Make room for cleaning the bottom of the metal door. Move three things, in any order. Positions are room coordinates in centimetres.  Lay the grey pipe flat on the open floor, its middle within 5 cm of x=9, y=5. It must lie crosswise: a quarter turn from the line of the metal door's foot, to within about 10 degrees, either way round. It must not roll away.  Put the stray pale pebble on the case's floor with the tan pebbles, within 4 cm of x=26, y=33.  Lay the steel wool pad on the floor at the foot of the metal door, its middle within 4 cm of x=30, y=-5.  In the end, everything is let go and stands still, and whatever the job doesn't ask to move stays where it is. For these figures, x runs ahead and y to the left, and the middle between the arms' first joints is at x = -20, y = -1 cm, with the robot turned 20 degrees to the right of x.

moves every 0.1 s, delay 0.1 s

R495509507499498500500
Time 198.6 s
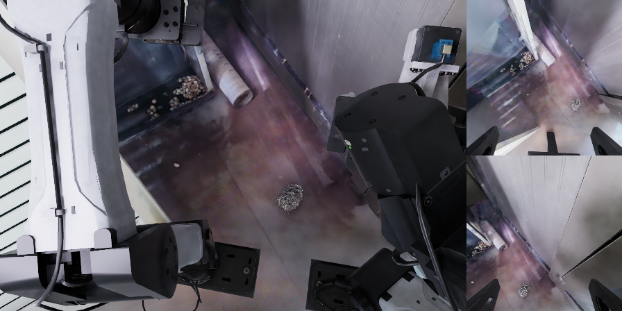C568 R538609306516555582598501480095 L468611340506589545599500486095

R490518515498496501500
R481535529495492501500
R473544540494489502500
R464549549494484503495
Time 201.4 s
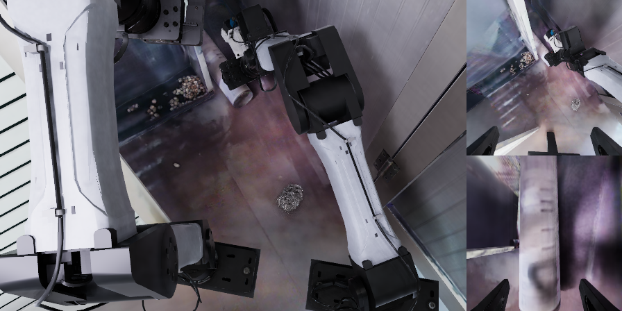C568 R482714388459585535584520550074 L468611340506589545599500486095

R499505495497498501500
R499505495497498500500
R500505497
R501504499
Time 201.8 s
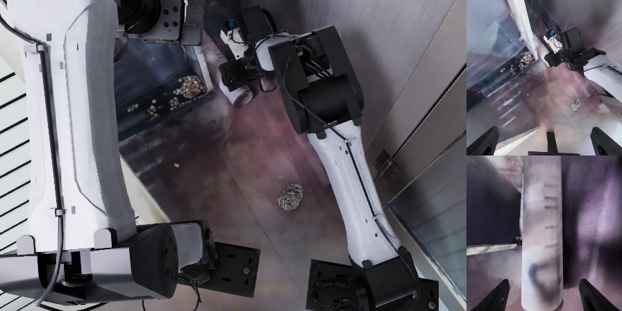C568 R481715387458585532583521551074 L468611340506589545599500486095

R501502500
hold
R501499502
R501499502
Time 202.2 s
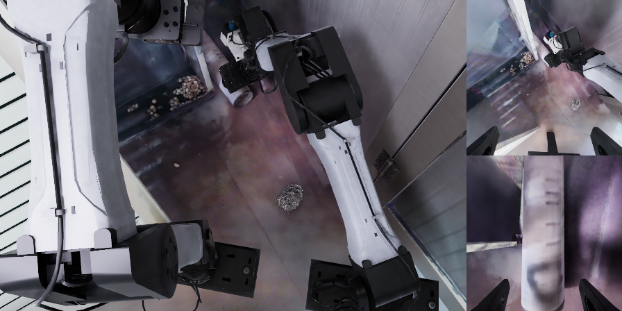C568 R481715387458586531583521552074 L468611340506589545599500486095

hold
hold
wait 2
R494509505
R488519510
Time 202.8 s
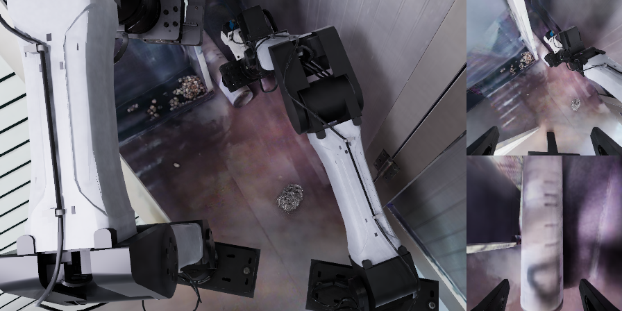C568 R481715387458585531583521552074 L468611340506589545599500486095

R485525513
R484528510
R486523506
R485518504
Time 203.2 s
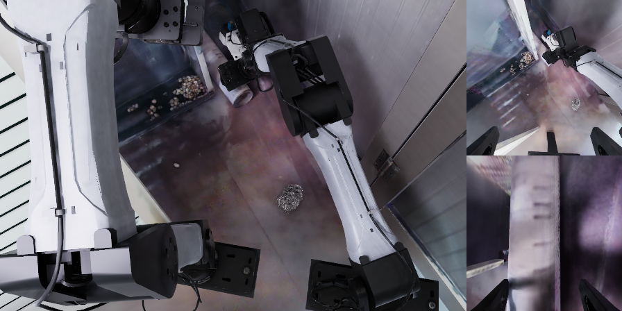C568 R478724393457584532582522552074 L468611340506589545599500486095

R488515502
R490514503
R493509501499502499460
R496505499499502499460
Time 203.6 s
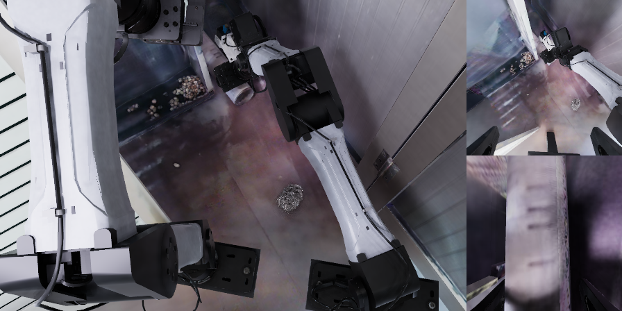C568 R475728395457584532582522553061 L468611340506589545599500486095

R498503497499502499460
R498503497499502499460
R498503496499502499460
R500497494
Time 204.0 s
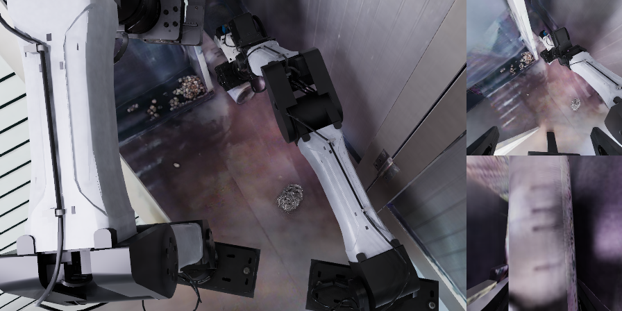C568 R475728395457584532582522552061 L468611340506589545599500486095

R503491493
R506481489
R509471487
R510465489
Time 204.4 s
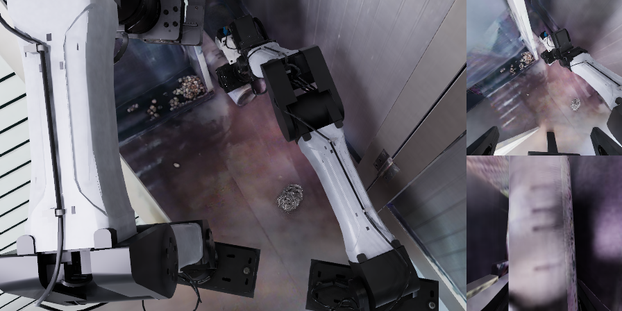C568 R477728391458585531583523551061 L468611340506589545599500486095

R510458496
R505461503503500500490
R501463509505500501490
R499466513506500501490
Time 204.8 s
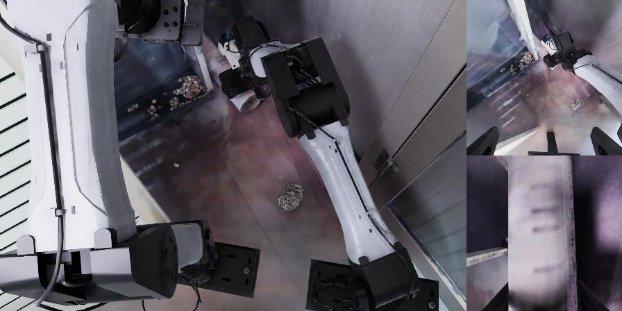C568 R479725386459587527583523550061 L468611340506589545599500486095

R499467514507500501490
R499467514507500501490
R499467514507500501490
R498468515507500502490
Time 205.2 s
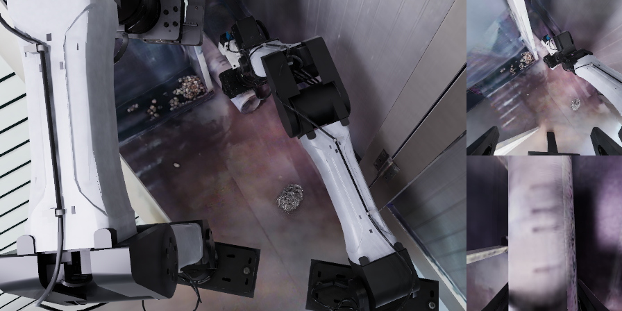C568 R479724386460588527584523550061 L468611340506589545599500486095

R497473514506500502490
R498483510505500502490
R499494505
R500502502
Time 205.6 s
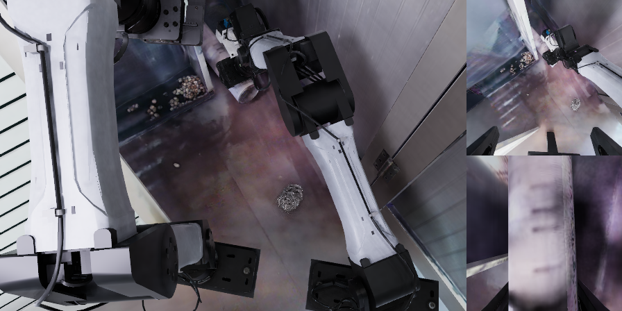C568 R478716390459585532583521551061 L468611340506589545599500486095

R500504500
R499504500
R499503500
R500504499
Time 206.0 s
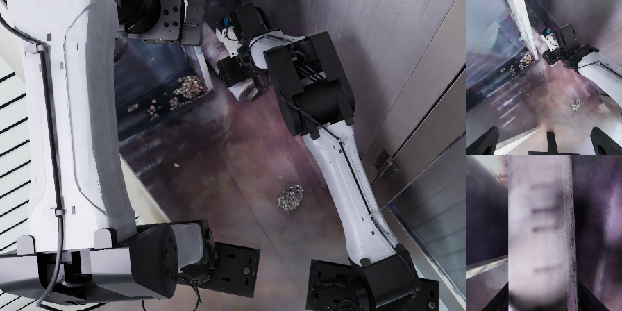C568 R478716390459585532583521551061 L468611340506589545599500486095

R500504498
R500504498
R500503499
R500503499
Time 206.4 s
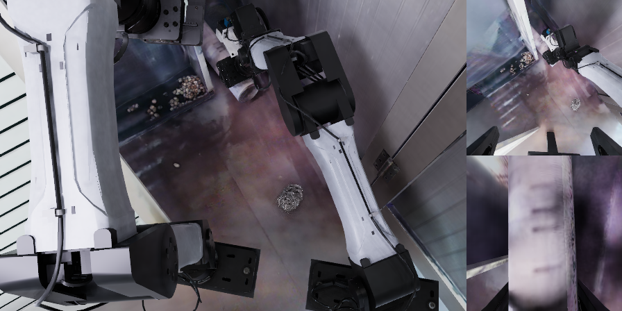C568 R478716390458585532583521551061 L468611340506589545599500486095

R500502499
R506502489500500499490
R513502478500501498490
R525498460501502496490
R531486456505504496490
R535474457510504496490
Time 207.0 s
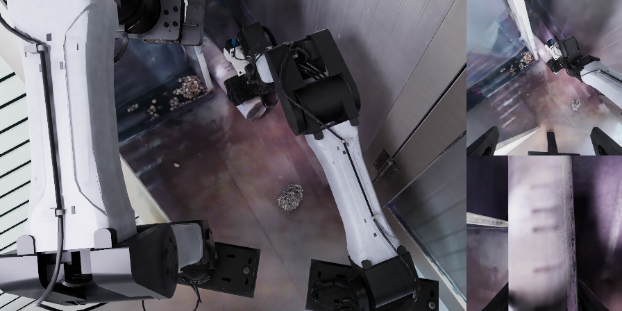C568 R486723373463589525585521549061 L468611340506589545599500486095

R535470461513505497490
R533474460514505497490
R533480455513505496490
R524485455512501496490
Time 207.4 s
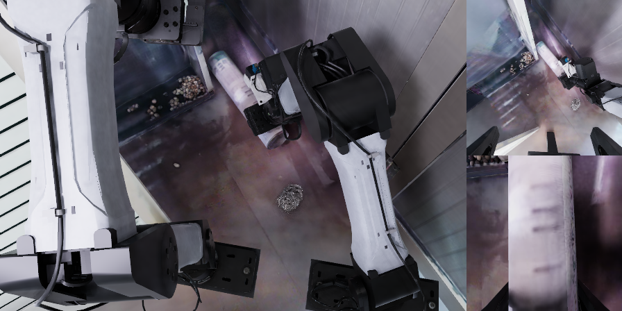C568 R499718352468589531587515546061 L468611340506589545599500486095

R515487457511497496490
R502488474510493498490
R492489486510491499490
R486491497509479500490
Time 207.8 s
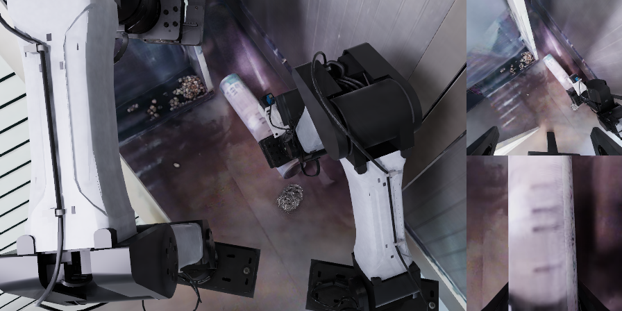C568 R504716338469589534586511550061 L468611340506589545599500486095

R485492498507468501490
R485494497504460501490
R485496496502455501490
R484500492500452501490
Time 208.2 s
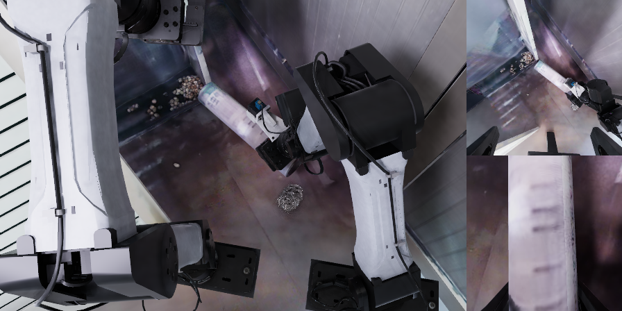C568 R500714340459586530566506575061 L468611340506589545599500486095

R484505484497450500490
R484513474494450499490
R484517468491450499490
R486517465490450499490
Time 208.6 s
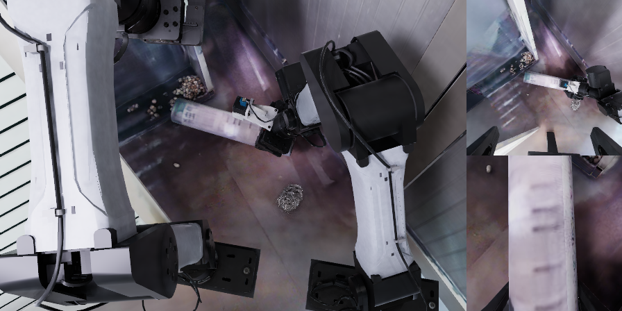C568 R495713344451586514525499597061 L468611340506589545599500486095

R486515465489450499490
R488513464489450499490
R491513461488450499490
R492516458487458499490
